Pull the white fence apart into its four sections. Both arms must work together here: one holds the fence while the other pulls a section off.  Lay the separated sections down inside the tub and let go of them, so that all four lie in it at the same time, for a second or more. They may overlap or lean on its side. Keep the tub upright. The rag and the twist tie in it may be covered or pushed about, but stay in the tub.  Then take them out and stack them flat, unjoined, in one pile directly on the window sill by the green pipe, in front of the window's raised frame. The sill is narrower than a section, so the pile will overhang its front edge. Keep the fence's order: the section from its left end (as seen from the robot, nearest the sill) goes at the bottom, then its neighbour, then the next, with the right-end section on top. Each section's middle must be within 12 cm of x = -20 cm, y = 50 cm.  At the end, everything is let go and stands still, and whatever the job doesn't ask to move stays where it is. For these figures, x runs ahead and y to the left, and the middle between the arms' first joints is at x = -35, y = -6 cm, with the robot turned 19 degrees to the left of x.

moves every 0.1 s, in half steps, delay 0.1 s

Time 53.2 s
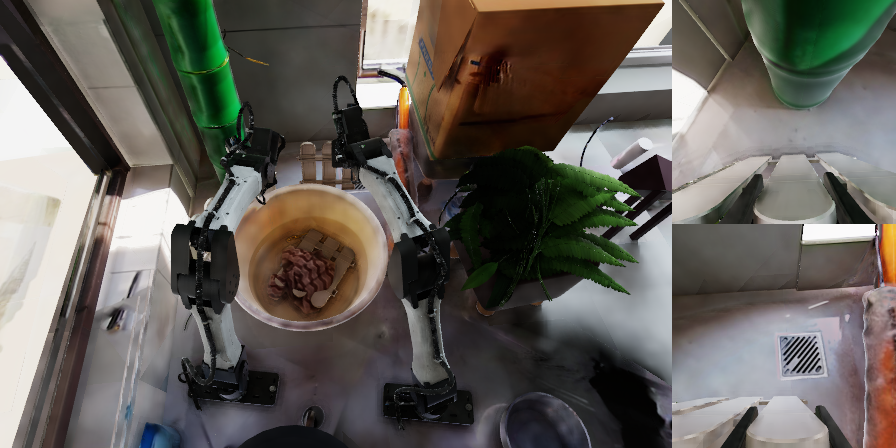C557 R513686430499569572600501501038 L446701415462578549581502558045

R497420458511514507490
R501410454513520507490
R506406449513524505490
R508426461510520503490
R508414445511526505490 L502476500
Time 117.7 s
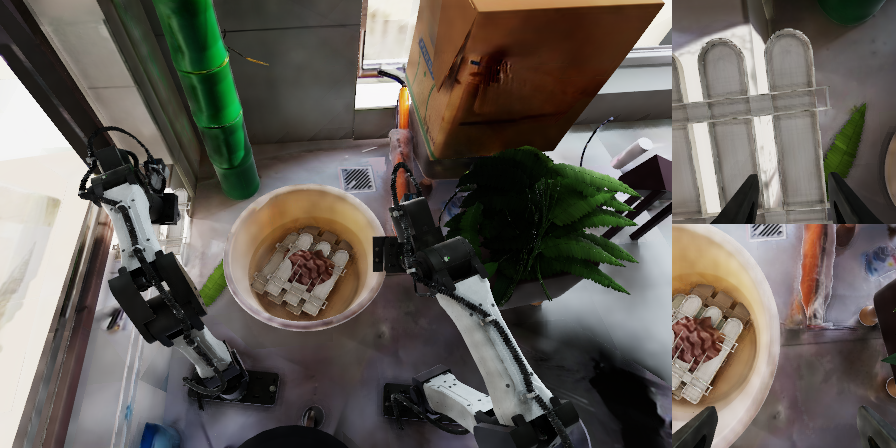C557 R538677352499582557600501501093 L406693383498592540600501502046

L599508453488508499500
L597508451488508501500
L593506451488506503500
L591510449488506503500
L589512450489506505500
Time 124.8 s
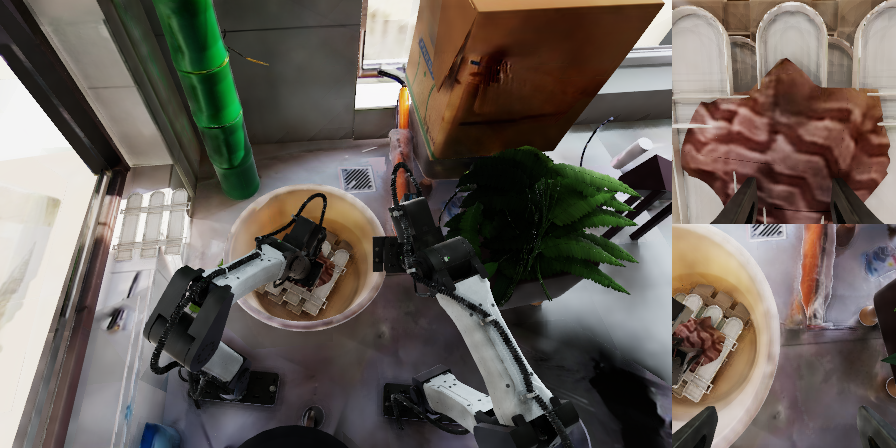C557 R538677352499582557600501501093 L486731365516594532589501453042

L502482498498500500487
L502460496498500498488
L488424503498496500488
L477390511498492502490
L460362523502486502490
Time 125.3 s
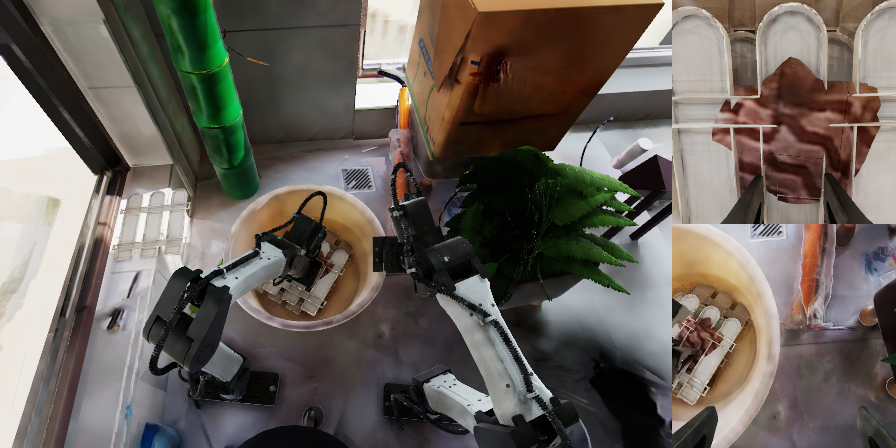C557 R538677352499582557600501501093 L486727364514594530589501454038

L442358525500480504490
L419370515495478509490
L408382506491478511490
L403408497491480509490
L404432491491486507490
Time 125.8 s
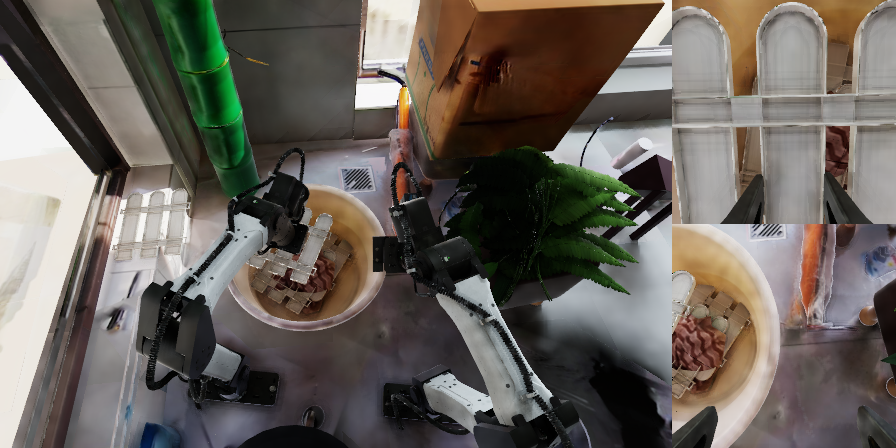C557 R538677352499582557600501501093 L476702373509593535595502468038

L408450486493490507490
L410454490494494505490
L415456498500496500490
L415458500502496498490
L418466501502498498490
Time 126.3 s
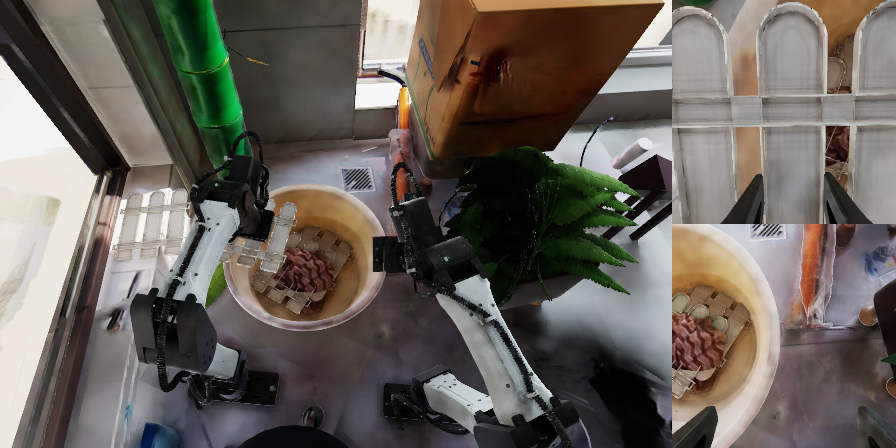C557 R538677352499582557600501501093 L455696374500595531598505482038

L422468503504500496490
L424470507503500494490
L424478509503500494490
L427482510503500494490
L427488512503500494490
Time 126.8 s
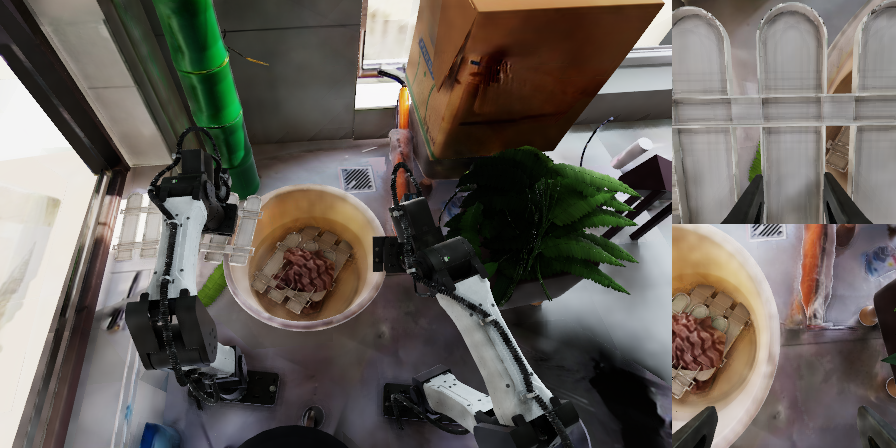C557 R538677352499582557600501501094 L436693375497595532600506493038

L427488514503500494490
L426488519505500493490
L424488519505500493490
L424490519507500493490
L422490521507500493490
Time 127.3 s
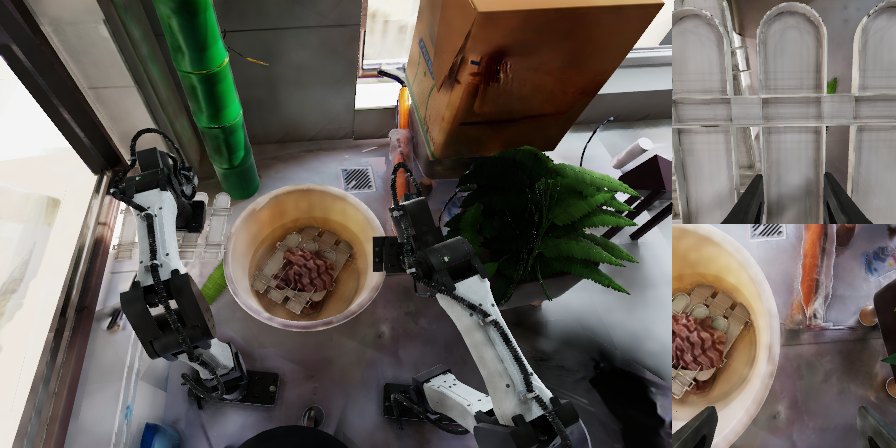C557 R538677352499582557600501501094 L418694376496595530600504502038

L426490522509500493490
L432488524509500495490
L442488521509502495490
L450488522510502497490
L460486521510504497490
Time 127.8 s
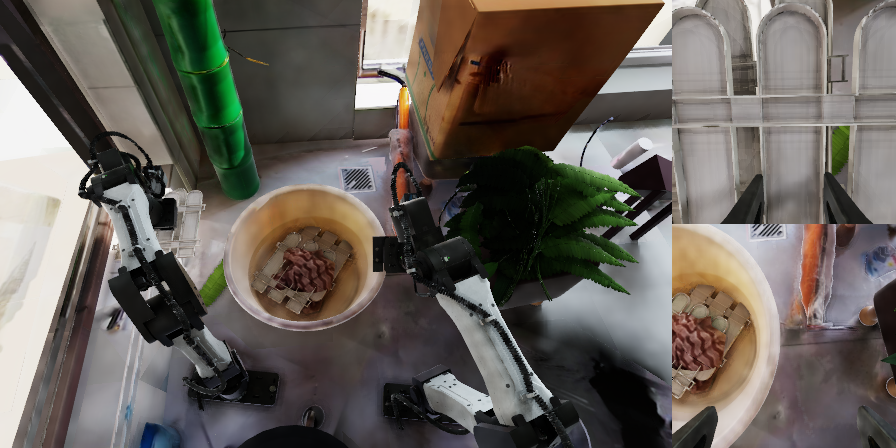C557 R538677352499582557600501501094 L403695378495595530600502510038

L468488520510504497490
L474486519510504497490
L476486517510504497490
L478486517510504497490
L480486516510504497490
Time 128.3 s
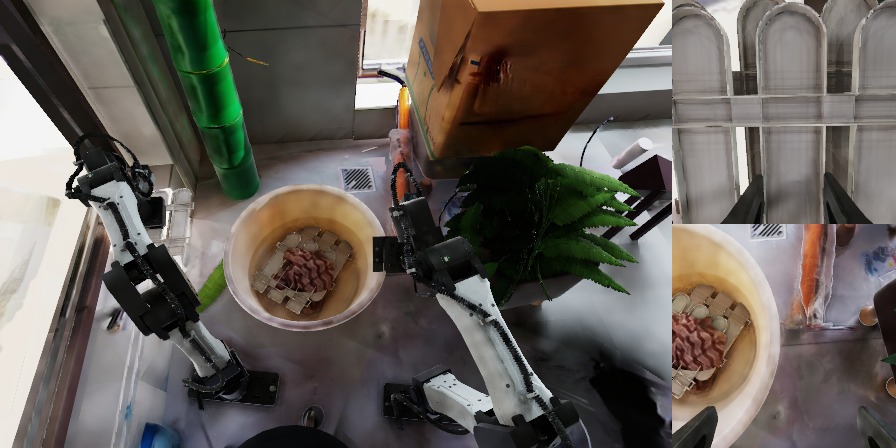C557 R538677352499582557600501501094 L396696379494595531599502512038

L482486516510504497490
L482486518510504497490
L486486516510506497490
L490486515508506497490
L496486515508506497490
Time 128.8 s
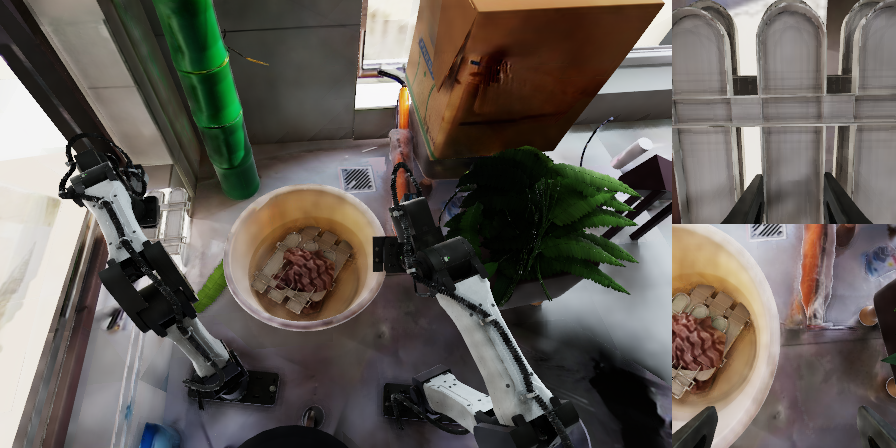C557 R538677352499582557600501501094 L393696379494595531599502514038

L498484514508506497490
L499486512508506497490
L499486512508506497490
L499486512508506497490
L499486512508506497490
L499486512508506497490
L499488508506506497490
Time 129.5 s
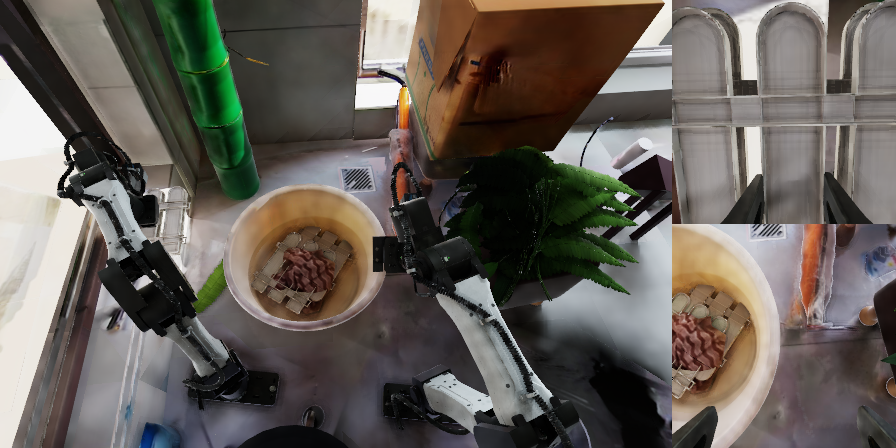C557 R538677352499582557600501501094 L393695380494594532599502514038

L500494504504504498490
hold
hold
hold
hold
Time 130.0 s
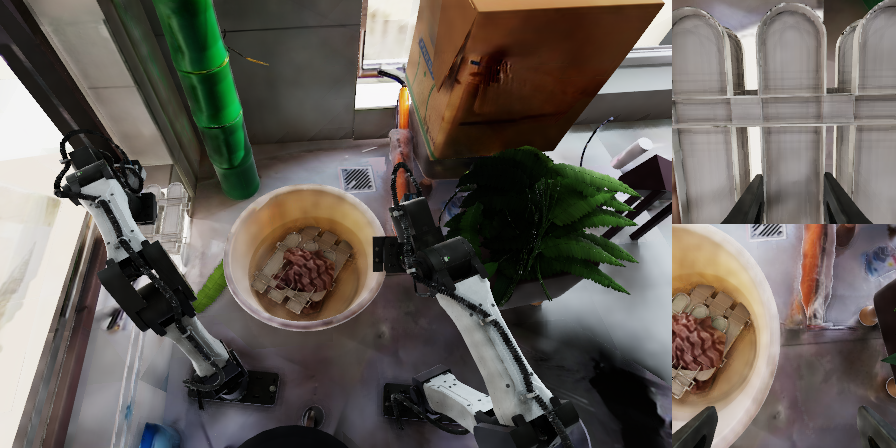C557 R538677352499582557600501501094 L392694381495594535599501512038

hold
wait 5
L502512498
L502522496
L502530496
L502536498
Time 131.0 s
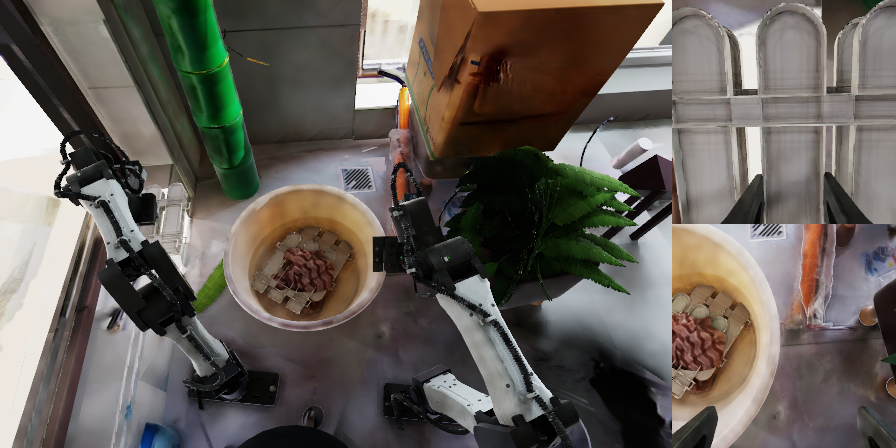C557 R538677352499582557600501501094 L393695381496594534599500512038

L498528502
L497522506
L497514506506500503490
L500510502
L504508496500500500514
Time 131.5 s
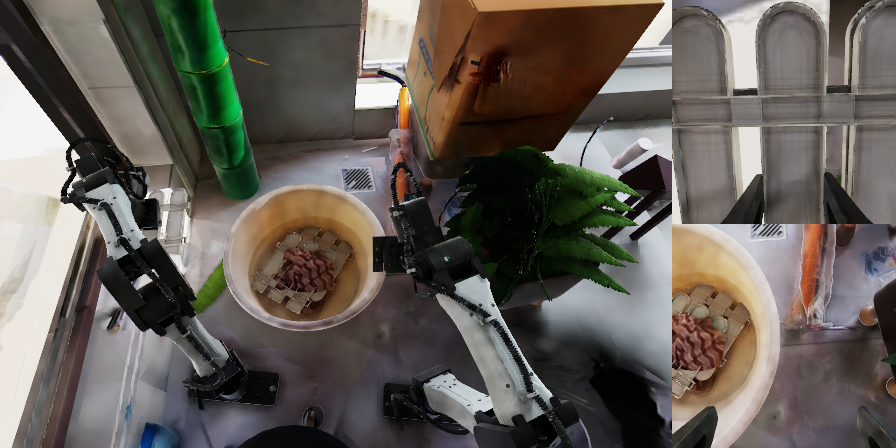C557 R538677352499582557600501501094 L392700381496594534599500511038

L504508496500500500509
L504508496500500500505
L504508496
L504508496
L504508496
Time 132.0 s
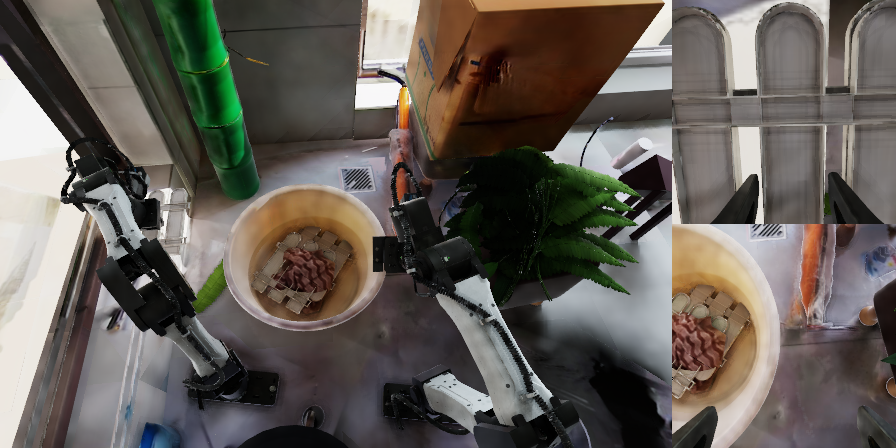C557 R538677352499582557600501501094 L392700381497594534599500511046

L502502498
L498482500
L498466502
L512446499504502504500
L524428497504504504500
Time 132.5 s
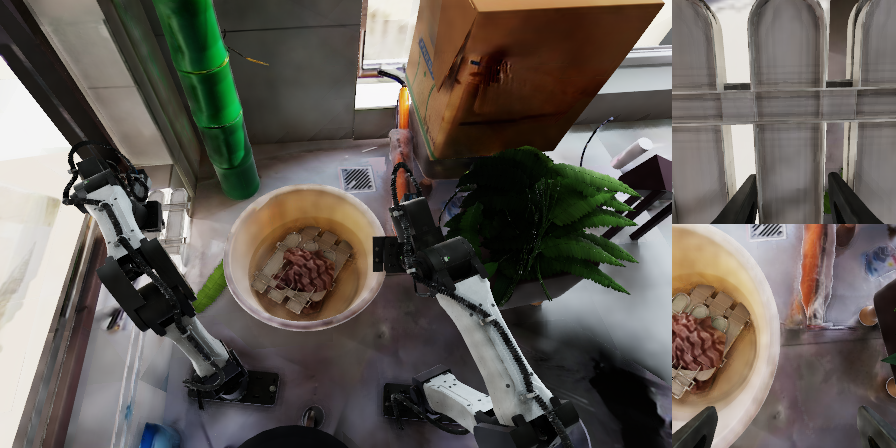C557 R538677352499582557600501501094 L393701381497594533599499511046

L553440490502510502500
L581452483502514502500
L602464480500518502500
L582478479498512500500
L576488479496510500500
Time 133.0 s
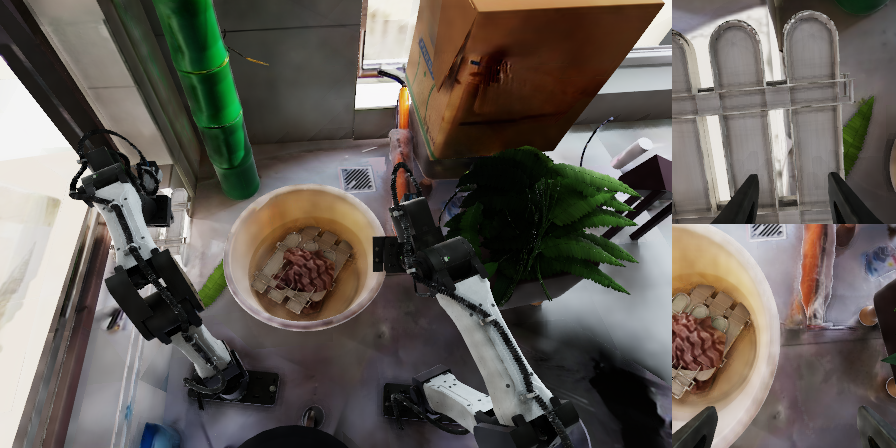C557 R538677352499582557600501501094 L403693380498593536600501503046

L576496477496508500500
L592496474496510500500
L568490480498506502500
L562486481500504504500
L566494478498502504500
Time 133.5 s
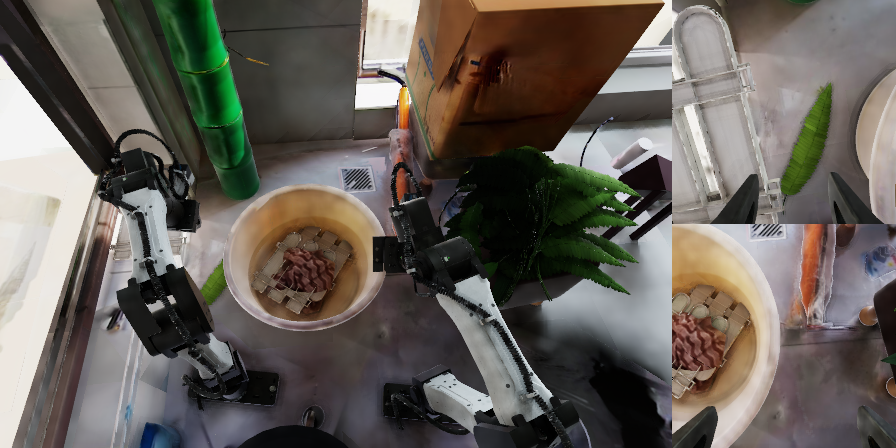C557 R538677352499582557600501501094 L419693378504594535600499492046

L584498474496506504500
L562492483501504506500
L554494482501502506500
L558500481501502506500
L574502481501506506500
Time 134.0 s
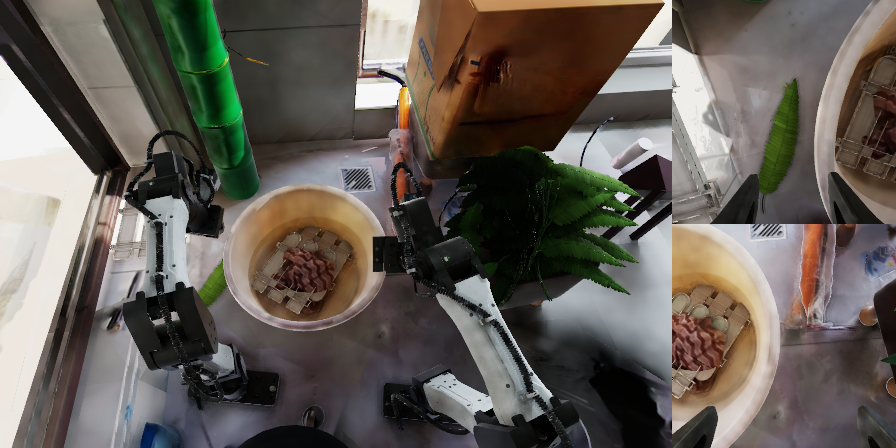C557 R538677352499582557600501501094 L433694375507594533599498483046

L557496487503502506500
L549502490505502507500
L551512490505502507500
L567522488503506508500
L550512494505502506500
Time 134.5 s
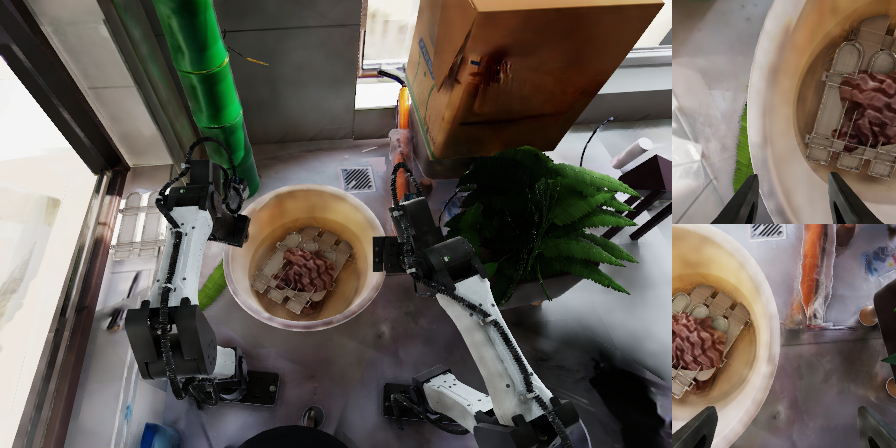C557 R538677352499582557600501501094 L448697371510595530596498473046

L540518499507500505500
L538530500509502505500
L552544496509506505500
L540528501509504505500
L535528508511504505500
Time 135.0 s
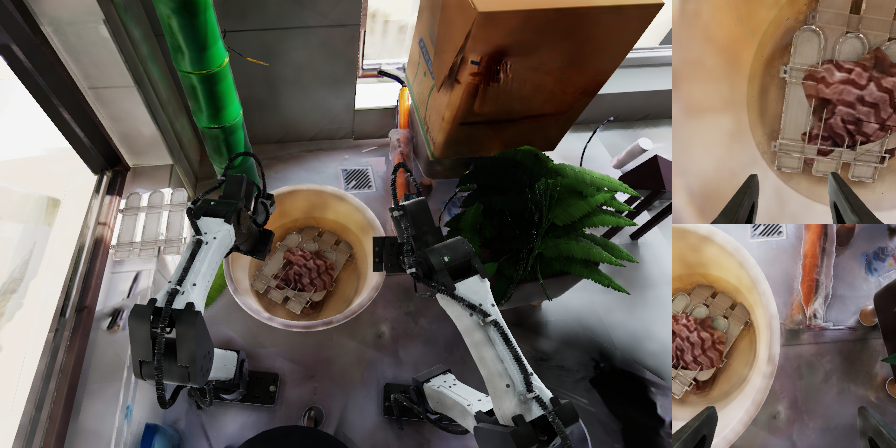C557 R538677352499582557600501501094 L460706367513596526593497463046

L533534510513504505500
L545554503511508505500
L531538505509504505500
L530532513510502503500
L526530519512502503500
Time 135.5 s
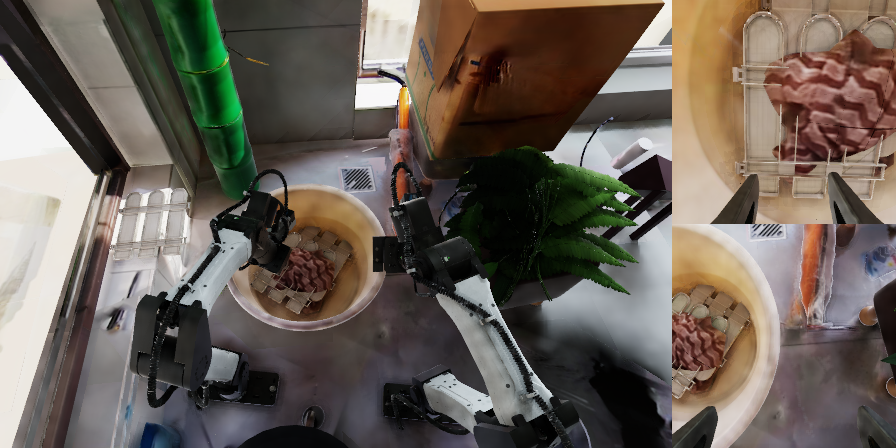C557 R538677352499582557600501501094 L469715365516595526589497455046

L529542511508504503500
L525542509504502504500
L519532512506500503500
L515524512506498503500
L513522511506498503500
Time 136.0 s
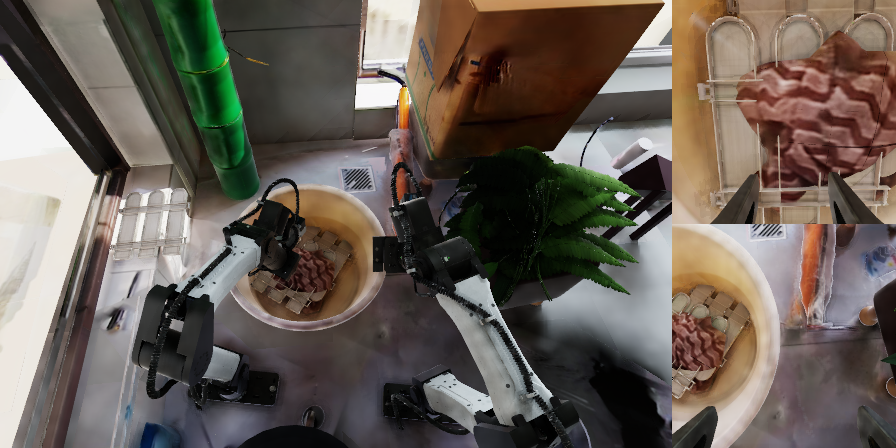C557 R538677352499582557600501501094 L474722364518595526587497450046

L511520511505498506500
L509520509505498506500
L509518507505498506500
L507518505505496506500
L505516507503496506500
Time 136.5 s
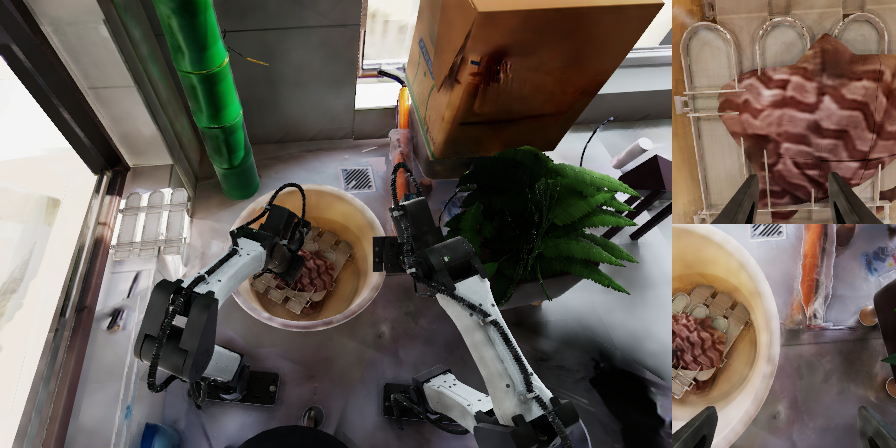C557 R538677352499582557600501501094 L477725364519594527585498447046

L501512508503494506500
L497508508503494506500
L497506508505494506500
L497506506503494506500
L496506504503494506500
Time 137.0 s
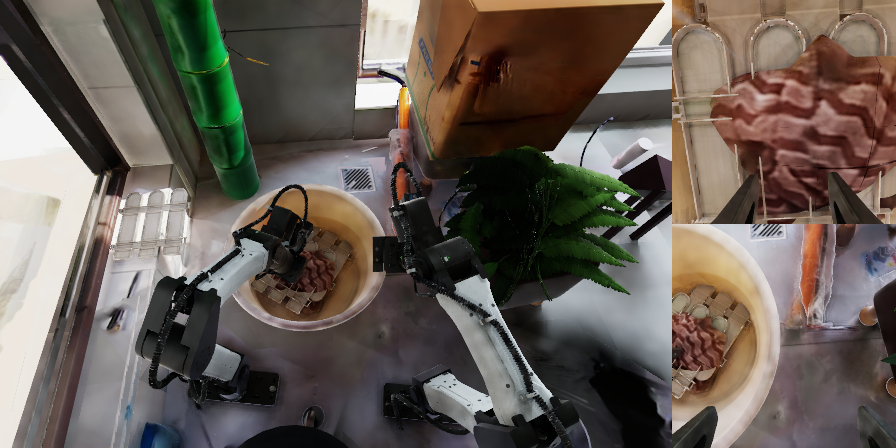C557 R538677352499582557600501501094 L478727365520594527585498447046

L496506504503494506500
L496506504503494506500
L494506505503494506500
L494504505503494506500
L494504505503494506500
L494504505503494506500
L494504505503494506500
L494504505503494506500
L496504504502496504500
L498504504
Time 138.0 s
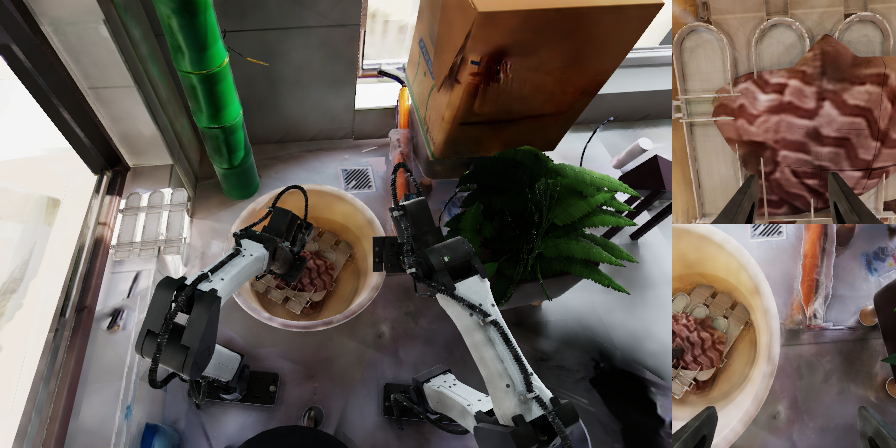C557 R538677352499582557600501501094 L477727365518594528585499448046

hold
hold
hold
hold
hold
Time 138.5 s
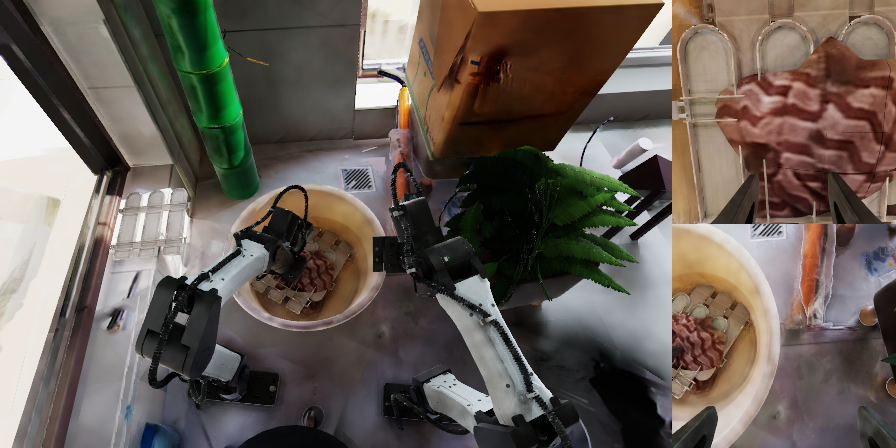C557 R538677352499582557600501501094 L477727365517594529586500449046

hold
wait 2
L500506498
L500512498
L500512500
L500512502
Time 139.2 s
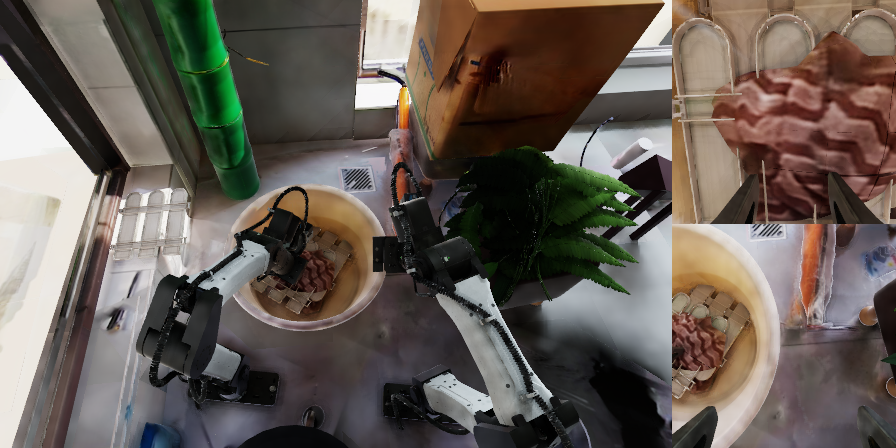C557 R538677352499582557600501501094 L477729365517594528586500449046

L500512504
L500512504
L500514502
L500514504
L500512504
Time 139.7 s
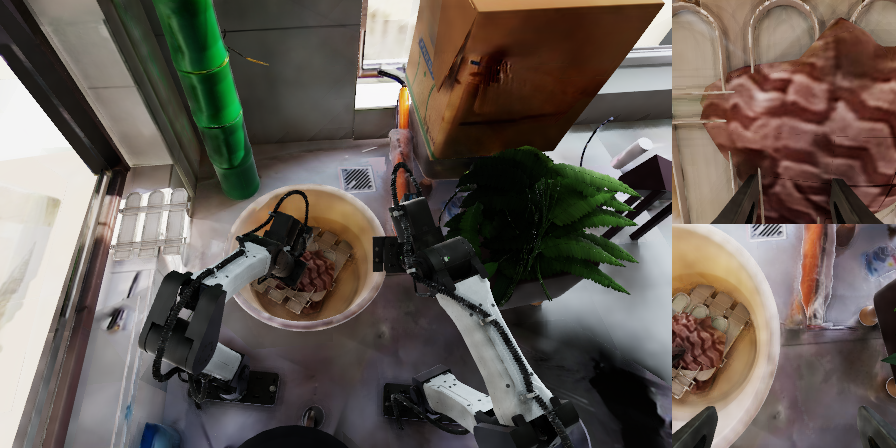C557 R538677352499582557600501501094 L477732365517595528586500449046

L500512504
L500516502
L498520500
L500500500
L500500500500500500500
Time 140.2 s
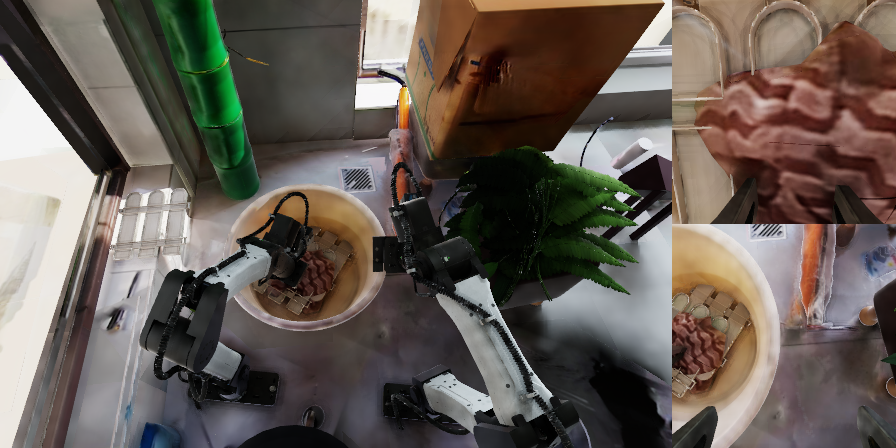C557 R538677352499582557600501501094 L477733366518594530586500449046

L500498498
L500496498
L498494498
L498492496
L498490496
L498488496
L498488496
L498488496
L498488496500500500479
L498488496500500500479
L498488496498500500487
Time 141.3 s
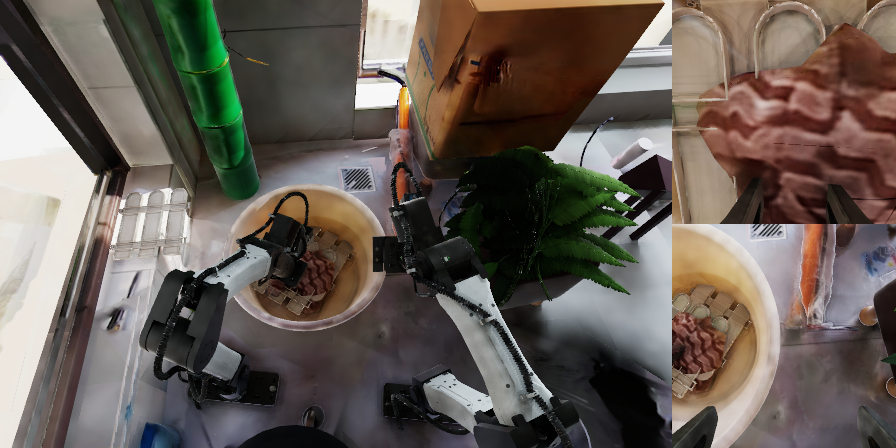C557 R538677352499582557600501501094 L477733366518594530586500449038

L498490496498500500488
L498490496498500500488
L498468496
L498448498
L501410506500496500490
L504378518502492500490
L501354524504488500490
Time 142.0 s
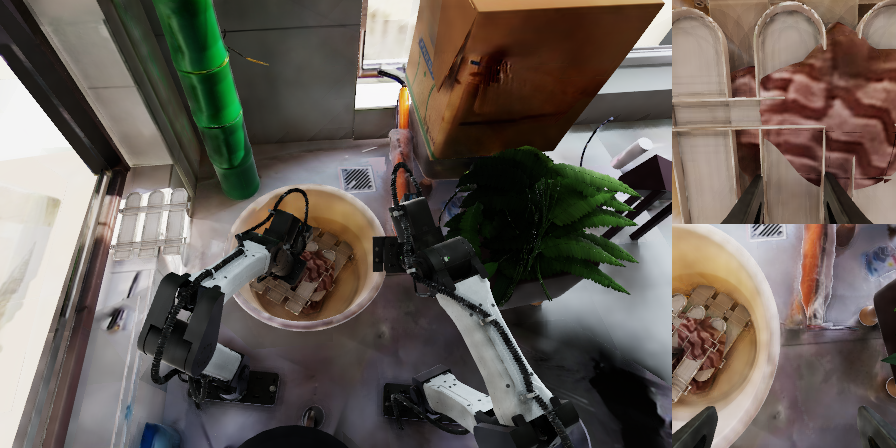C557 R538677352499582557600501501094 L477727366516595528586500449038

L492350519500484502490
L464360506494480505490
L440368501493478505490
L416402491491478505490
L404432487489480505490
